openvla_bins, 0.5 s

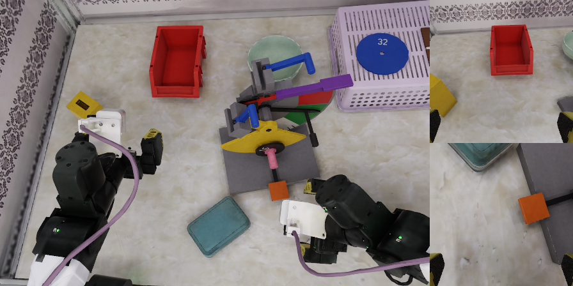R 175 144 756, -37 6 93, 13 -99 11, 93. L -166 -20 743, 15 -65 74, 99 7 -13, 93. Camera 853, -13 -40 -91

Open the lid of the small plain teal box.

89 149 127 104 130 70 255 128 128 128 128 128 128 255
